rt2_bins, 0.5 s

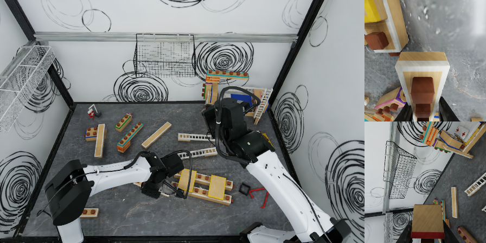R 355 -151 363, 89 21 -41, -32 -36 -88, 31. L 213 48 64, 18 13 -98, -93 34 -12, 31. Camera -131 -49 897, 64 -2 -77, -1 -100 1

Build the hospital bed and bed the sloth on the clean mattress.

0 128 128 128 128 128 128 255 126 130 117 130 129 127 255
